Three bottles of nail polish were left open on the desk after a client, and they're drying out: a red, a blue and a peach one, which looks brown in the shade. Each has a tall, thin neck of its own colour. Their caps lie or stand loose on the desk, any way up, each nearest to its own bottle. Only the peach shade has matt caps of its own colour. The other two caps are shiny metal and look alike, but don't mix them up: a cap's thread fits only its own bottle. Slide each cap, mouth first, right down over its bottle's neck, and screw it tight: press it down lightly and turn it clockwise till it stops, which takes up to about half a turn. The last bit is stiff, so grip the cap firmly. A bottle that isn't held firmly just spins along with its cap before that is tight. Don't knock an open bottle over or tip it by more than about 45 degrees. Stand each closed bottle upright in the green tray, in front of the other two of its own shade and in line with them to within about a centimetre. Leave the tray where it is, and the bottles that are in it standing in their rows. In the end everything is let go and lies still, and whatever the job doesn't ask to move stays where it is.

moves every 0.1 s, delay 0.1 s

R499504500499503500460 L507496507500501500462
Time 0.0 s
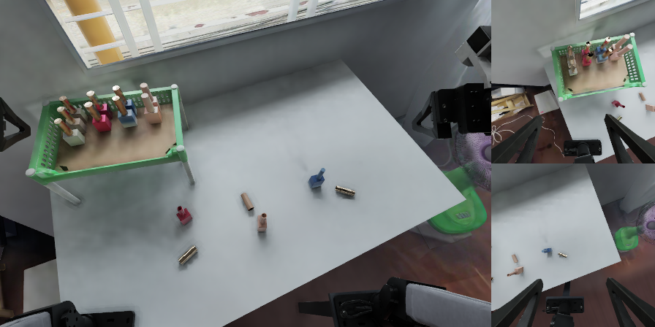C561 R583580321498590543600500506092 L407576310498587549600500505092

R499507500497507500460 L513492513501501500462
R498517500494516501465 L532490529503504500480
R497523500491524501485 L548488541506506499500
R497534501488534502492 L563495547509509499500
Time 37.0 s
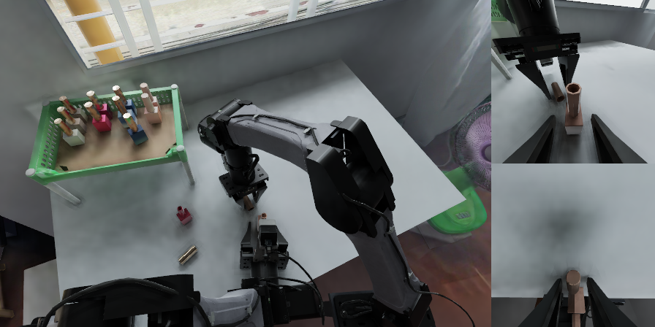C561 R504653310516593467589501545037 L513647296500529596600499500053

R493504509504500503500
R493504509504500503500
R493499509504500503500
R493495510504500503500
R493496510504500503500
R493497510504500503500
R493500511504500503500
R493504511504500503500
R493504510504500503500
R493504510504500503500
R493503511504500503500
R493504510504500503500
R493503511504500503500
R493503510504500503500
R493503510504500503500
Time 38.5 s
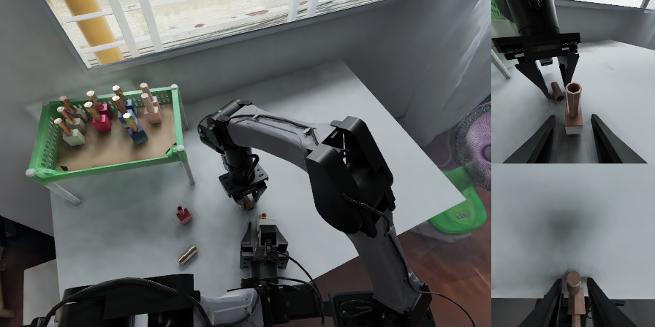C561 R504653310516593467589501545037 L513647296500529596600499500053

R494503509504500503500
R496503507503500502500
R498503504
R497503504
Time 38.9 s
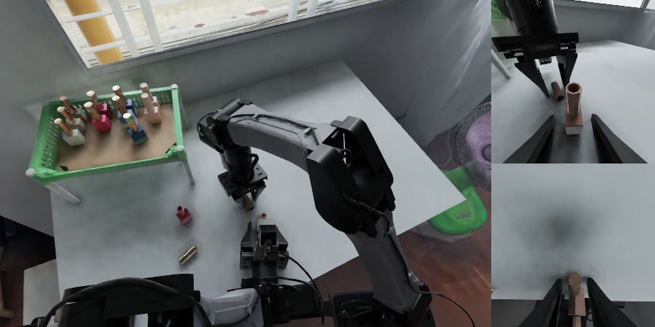C561 R503652311515594469589501545037 L513647296500529596600499500053

R498503503501500501462 L500500499500500500460
R498503503501499501462 L500500500500500500460
R498504499499499501483 L500501500499500500466
R499504496498499501483 L499501500499500500479
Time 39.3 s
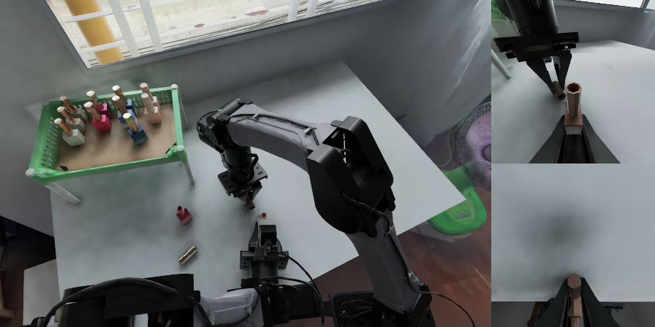C561 R503653312516594470589500546017 L513647296500529596600499500021

R499505496497500500483 L500501500499500500480
R500505496 L500500500499500500480
R500503496 L500494500
R500502496 L500488499500501499490
R500491495498499501490 L499482498500505499490
R500480493500498501490 L498476496500509499490
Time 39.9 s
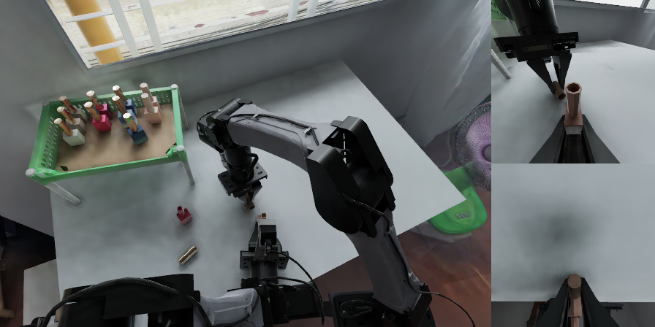C561 R503653312515594471588500547017 L512647296500529596600500500021

R501459489505493504490 L499473493500517498490
R502437485510489507490 L506470491500523495490
R504415477517481511490 L509467489501531492490
R508403470521476514490 L515462487501537490490
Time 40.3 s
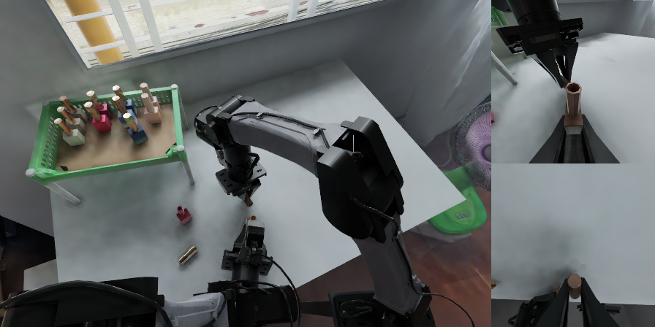C561 R501642312509598481584502555017 L504647293515534593598509481021

R512407466523471517490 L517456483502545488490
R515416467524469518490 L519449482502550486490
R515427468523467521490 L519446479502553484490
R513433469522466524490 L520444475503556484490
